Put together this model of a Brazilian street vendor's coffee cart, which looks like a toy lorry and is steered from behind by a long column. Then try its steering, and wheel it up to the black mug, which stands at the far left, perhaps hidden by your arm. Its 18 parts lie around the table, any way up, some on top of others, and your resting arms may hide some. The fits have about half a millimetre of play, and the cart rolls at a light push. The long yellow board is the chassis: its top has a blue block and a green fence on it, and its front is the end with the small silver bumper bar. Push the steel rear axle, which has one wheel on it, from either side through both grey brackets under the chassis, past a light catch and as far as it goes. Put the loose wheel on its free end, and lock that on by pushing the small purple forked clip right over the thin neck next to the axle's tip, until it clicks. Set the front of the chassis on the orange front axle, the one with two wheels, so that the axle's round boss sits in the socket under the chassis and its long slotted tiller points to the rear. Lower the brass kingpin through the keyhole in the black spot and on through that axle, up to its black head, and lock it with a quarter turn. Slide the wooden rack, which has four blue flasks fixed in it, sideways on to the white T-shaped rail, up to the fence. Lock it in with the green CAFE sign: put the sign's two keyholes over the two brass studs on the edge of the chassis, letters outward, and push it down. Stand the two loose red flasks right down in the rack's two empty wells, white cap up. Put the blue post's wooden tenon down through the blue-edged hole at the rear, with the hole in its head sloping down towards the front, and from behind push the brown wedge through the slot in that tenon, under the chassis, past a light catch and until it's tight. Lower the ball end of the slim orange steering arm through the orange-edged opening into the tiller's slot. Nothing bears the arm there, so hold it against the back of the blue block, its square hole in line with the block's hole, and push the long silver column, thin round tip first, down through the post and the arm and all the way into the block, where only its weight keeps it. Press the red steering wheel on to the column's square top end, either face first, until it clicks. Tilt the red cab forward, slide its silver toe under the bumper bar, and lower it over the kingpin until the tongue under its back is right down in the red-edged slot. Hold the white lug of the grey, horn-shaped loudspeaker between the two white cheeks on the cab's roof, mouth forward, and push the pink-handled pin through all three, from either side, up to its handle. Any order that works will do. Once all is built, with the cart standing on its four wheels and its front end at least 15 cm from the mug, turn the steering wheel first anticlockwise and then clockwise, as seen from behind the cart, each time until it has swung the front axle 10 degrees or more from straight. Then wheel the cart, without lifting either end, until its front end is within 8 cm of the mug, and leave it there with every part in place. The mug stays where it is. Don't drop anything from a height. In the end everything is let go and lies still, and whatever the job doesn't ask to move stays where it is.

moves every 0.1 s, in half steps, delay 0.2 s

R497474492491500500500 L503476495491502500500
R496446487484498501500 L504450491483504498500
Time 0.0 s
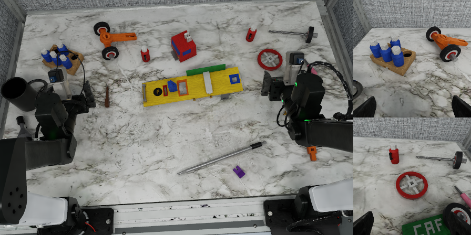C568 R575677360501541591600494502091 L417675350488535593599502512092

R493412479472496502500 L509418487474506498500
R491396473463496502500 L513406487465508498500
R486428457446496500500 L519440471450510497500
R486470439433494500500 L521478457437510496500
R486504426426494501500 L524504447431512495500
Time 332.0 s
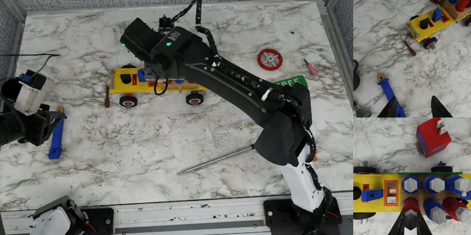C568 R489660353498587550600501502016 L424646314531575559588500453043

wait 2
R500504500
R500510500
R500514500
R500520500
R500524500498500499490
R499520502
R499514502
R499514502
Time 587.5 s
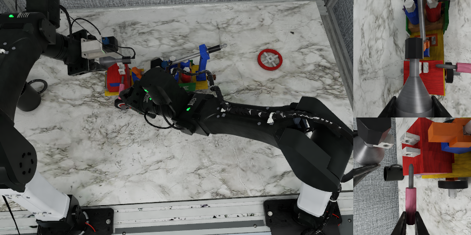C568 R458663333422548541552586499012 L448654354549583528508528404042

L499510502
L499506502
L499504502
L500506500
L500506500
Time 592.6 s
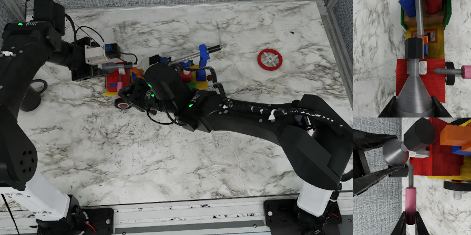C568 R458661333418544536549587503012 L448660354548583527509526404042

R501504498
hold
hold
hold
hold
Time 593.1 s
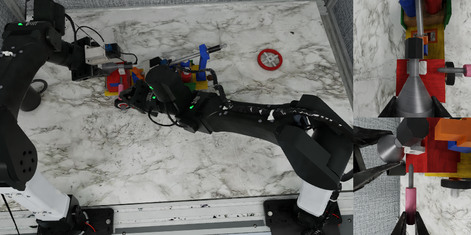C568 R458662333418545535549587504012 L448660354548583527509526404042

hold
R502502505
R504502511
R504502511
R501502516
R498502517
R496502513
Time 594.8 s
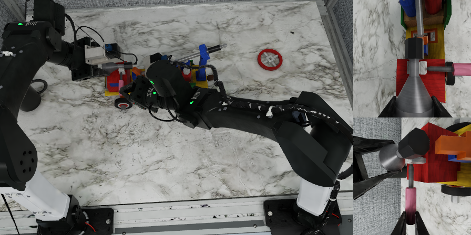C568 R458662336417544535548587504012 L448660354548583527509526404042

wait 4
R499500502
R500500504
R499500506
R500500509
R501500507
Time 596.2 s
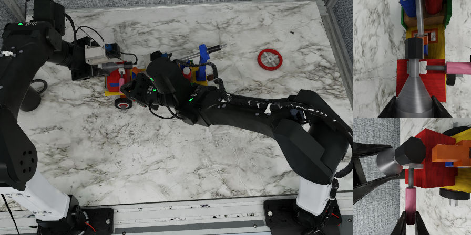C568 R459663338418545535549587503012 L448660354548583527509527404042

R501500503
R500500504
R500500509
R500500509
R500500509
R500500509
R499500511
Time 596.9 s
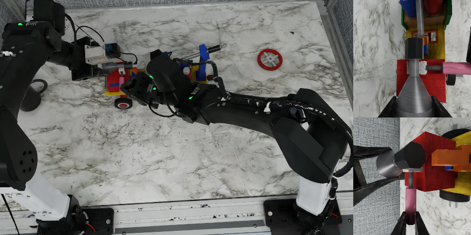C568 R459662339418545535549587503012 L448660354548583528509527404042

R501500512
R502500514 L504502497
R501500516502500501490 L504502497
R501502521 L504502497
R501502521 L502502496
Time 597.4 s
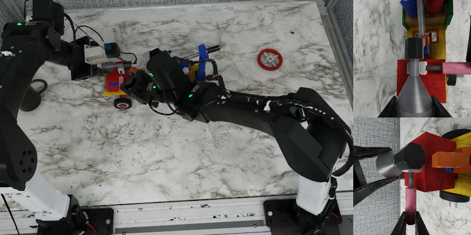C568 R458662339417545533549587503012 L447660355548583528509527404042

R502502523 L504502497
R501502525 L504502496
R500500500500500500490 L505502494
R500500500 L505502494
L506502492
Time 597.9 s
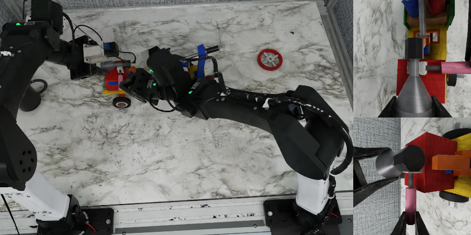C568 R458662340416545531548588504012 L447660356548583529510528405042

L506502492
R499500502499506497490 L502502492
R496500503499510493490 L499500493
R498500504499506488490 L501498494
R501500507501504485490 L499498497
R500502504505502494490 L496498498
R501504503510500503490 L494500499
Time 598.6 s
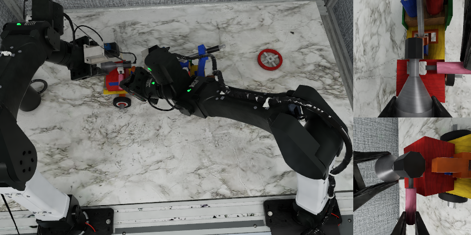C568 R458662341418548532551586502012 L447660355548583528509527404042

R498504504511504514490 L494500499
R496504503511506523490 L492502498
R496502503507510526490 L489502499
R494500504503512526490 L489502499
R494498504498514517490 L487502498
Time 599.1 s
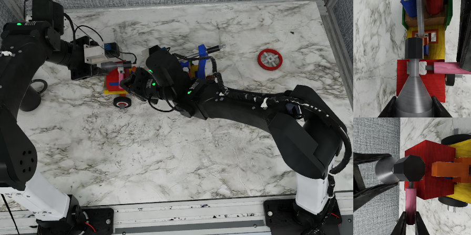C568 R458663342416542535547588505012 L447660355548583528509527404042

R494496504496512507490 L486500497
R496496500494510495490 L487498498
R496496500491508487490 L490496497
R496496503490506479490 L494496499
R501496503489502477490 L494496499
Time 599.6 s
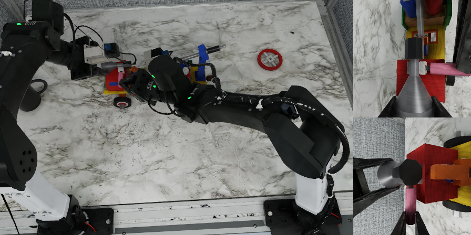C568 R457663343417541538545589502012 L447660355548583528508528404042

R503496504492498480490 L496498498
R505498503494496486490 L497502496
R505500503497492496490 L497502496
R504502502500492509490 L495504497
R504502502502490519490 L493504496
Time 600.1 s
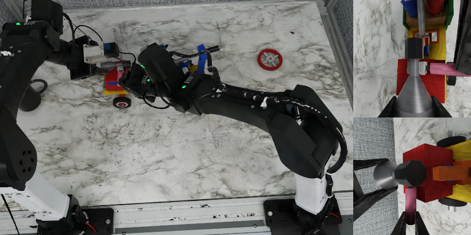C568 R457662343422552535555584499012 L447660355548583529509528404042

R503504504505492527490 L491504496
R501504503507496526490 L491502496
R503504504508500524490 L491500496
R500502504508504515490 L493500496
R499502506509506509490 L495498497
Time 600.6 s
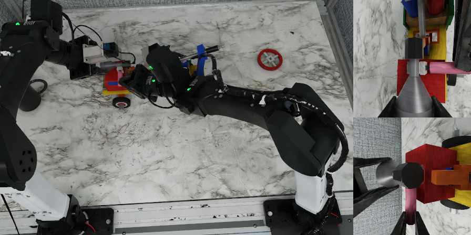C568 R457662343415542533545589503012 L446660355548583529509528404042

R498500508505510498490 L496496498
R497500505505512489490 L498496499
R499498506503514481490 L497500501
R499498506499516475490 L499500502
R500498504495512478490 L500502500
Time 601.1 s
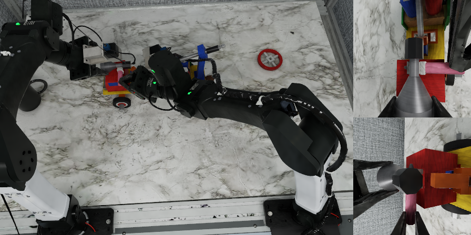C568 R457663344417542536546589504012 L447660355548583528509527404042

R502498505495510484490 L501504498
R504498504496504498490 L501504498
R504498504496500512490 L499504497
R504500504500498513490 L502504496
R502500501502496514490 L504504496
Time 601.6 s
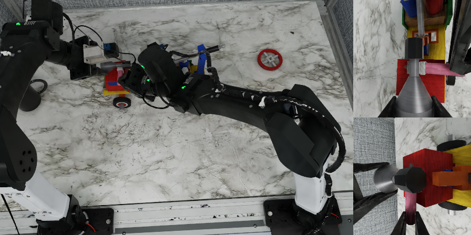C568 R457662344422550537554584500012 L447660355548583528508528404042

R503500499501496512490 L504504496
R503500499500498509490 L503504495
R501500498501500507490 L503504495
L503504495
L503504495
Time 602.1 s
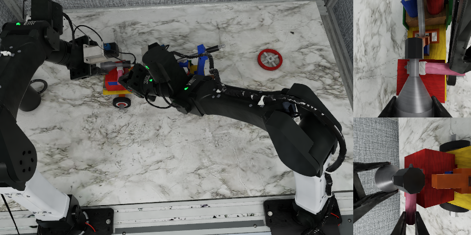C568 R457662344419546536550587501012 L447660355548583529509528404042

L503504495
L504504496
L504504496
L504504496
L504504496
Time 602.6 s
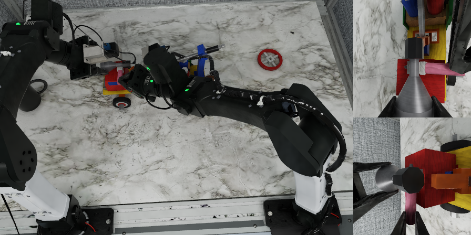C568 R457663344418544536548588502012 L447660355548583529509528404042

L504504496498500499516
L504504496498502499516
L504504496500502500515
L490496506
L482496509505496503500
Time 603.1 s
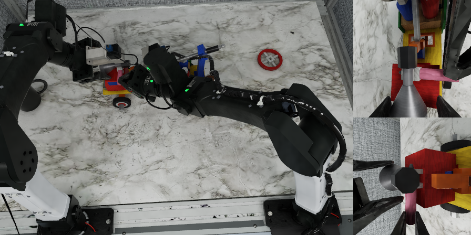C568 R457663344418544536548588502012 L450661353549583525508525403056

L484496510505496503500
L469472505505496503500
L456448498504496504500
L449426490505496503500
L452410480508496502500
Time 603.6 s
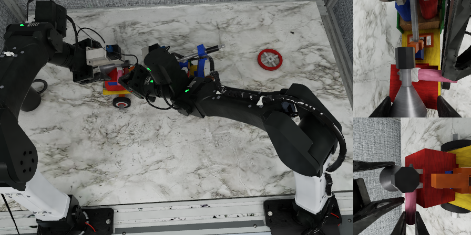C568 R457663344418544536547588501012 L447660353549584525510524403056

R503498499498500499517 L453414459505486498500
R503498499498500499517 L454420444503476495500
R503498499500500500514 L465434449503476495500
R522488491 L467452441498468490500
R544478484501502498500 L467468437493460487500
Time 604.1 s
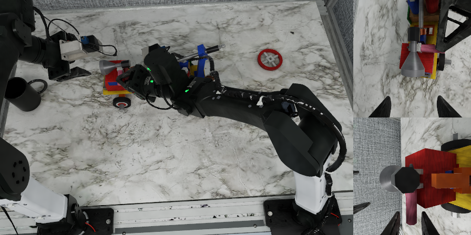C568 R457663344418544536547588501028 L436645348546582534520528406056

R558456478 L464478429490452484500
R561434477 L465474431491448482500
R553418479506500501540 L472480439494452481500
R546414480506498501540 L479488447495454482500
R537426480505498498540 L485494459495462484500
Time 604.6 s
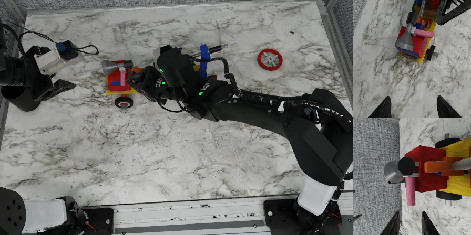C568 R466656341419544538547588500046 L429641334542580543547521414056

R543436481504498496524 L486496466498464486500
R549440482502500492514 L485494472500464487500
R557438484503502490500 L485498468500464487500
R542454487502500492500 L489492481503474490500
R546454492504502491500 L488496483503474490500
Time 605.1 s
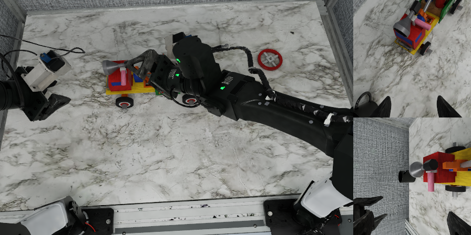C568 R473642339419542541546589502090 L427642325539579547565512425056

R555452498506504487500 L489500481504472488500
R569440501507506486500 L487506473502468487500
R552442499509504491500 L490498484504476491500
R555442501510504489500 L490498488504474491500
R564452505508506484500 L489504486504472488500
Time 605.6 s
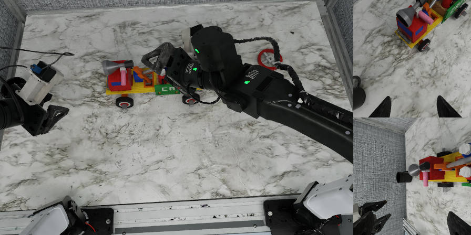C568 R485633338423546544551586501090 L426644317536577553579505439056

R581454509508510479500 L488512479502466487500
R592450512509512478500 L488502487504476491500
R594454509511512474500 L491494500504486496500
R596464510508512470500 L490490511505492498500
R567480504505508476500 L492492512504496500500
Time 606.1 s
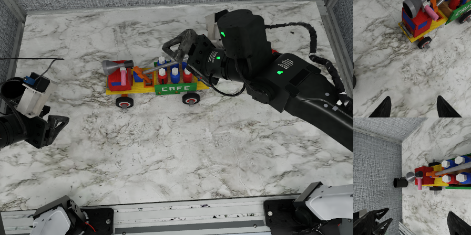C568 R499626340430550551559581501090 L425647313533575557587499451056

R569488505504508475500 L492492512505496503500
R576492509503508472500 L493492510505498503500
R591486514503510468500 L494494508
R572480509505508476500 L495496506
R570484503503506472500 L496496504
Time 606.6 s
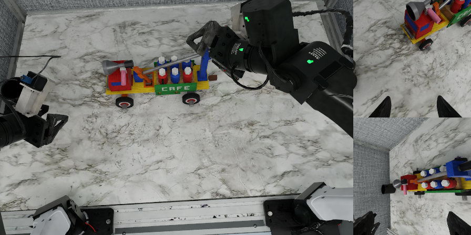C568 R514625344442560555570571496090 L424646314532574559588499453056

R576494504499506470500
R589498513499508466500
R598506519496512462500
R596520519491510460500
R589526520489508459500
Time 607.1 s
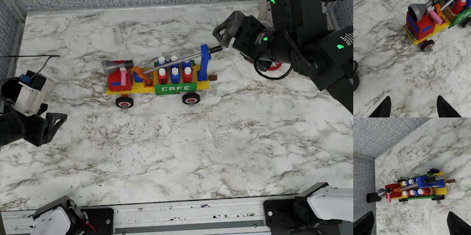C568 R529623347456567560579560490090 L424646314532574559588500453056

R587538523485506459500
R587544523482504460500
R586542525481504462500
R560530514486500471500
R555532516485498472500
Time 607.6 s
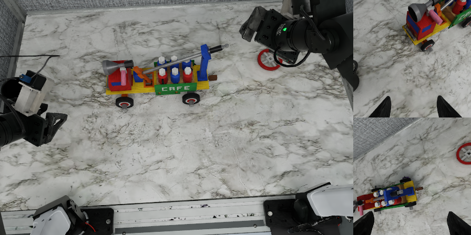C568 R546629353476579557589541480090 L424646314532574559588500453056

R556538521484498474500
R567546531481500471500
R554538522485500477500
R545542522484498479500
R546544525484498479500
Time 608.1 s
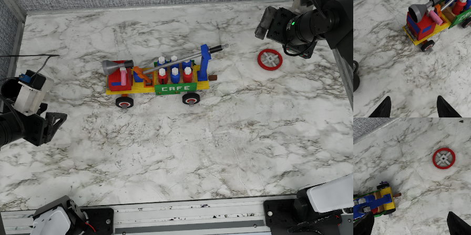C568 R558637359489586549593527475090 L424646315532574559588500453056

R554554536482500478500
R543544526485500481500
R538548523486498484500
R534550526485496486500
R539560537485498486500
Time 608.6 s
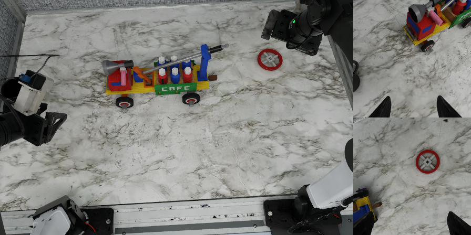C568 R565645364496591542595517472090 L424646315532574560588500453056

R533548532488498487500
R527554531488498487500
R523552534492496489500
R528568543490498488500
R524554532491498491500
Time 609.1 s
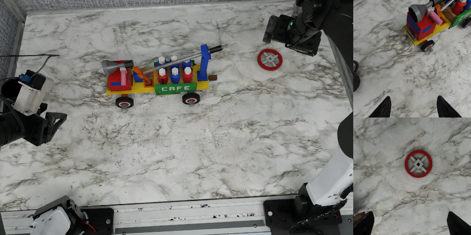C568 R570657369501594534595509472090 L424646315532574560588500453056

R520558532493498492500
R517558533495498493500
R517566538495498493500
R515562528492498494500
R512556521492498494500
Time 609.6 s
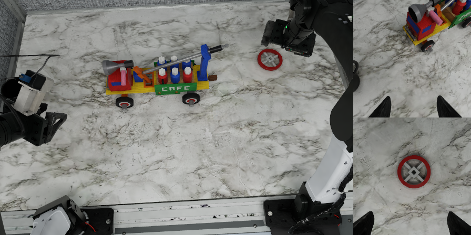C568 R574669375504595530596505471090 L424646314532574559588500453056

R508544520496498494500
R508540520496498494500
R508542515496498496500
R509540509494498495500
R508536506494498495500
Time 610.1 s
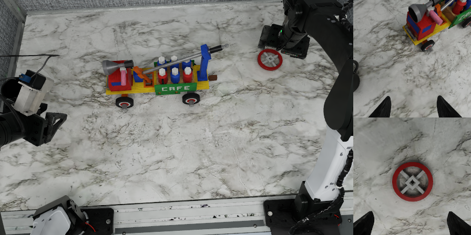C568 R575678379505596528596503471090 L424646314532574559588500453056

R507534504494498495500
R508536502493498496500
R508538502491498496500
R507540499491498496500
R506534496491500496500
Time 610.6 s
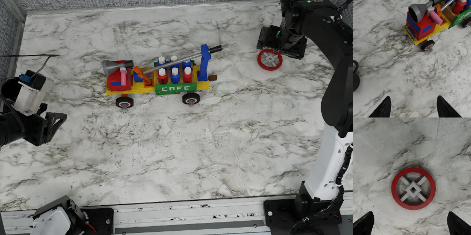C568 R575681381505596529596503472090 L424646314532574559588500453056

R507526495491500496500
R506520492491500496500
R506520492491500496500
R506520492491500496500
R506520492491500496500
R505518494493498496500
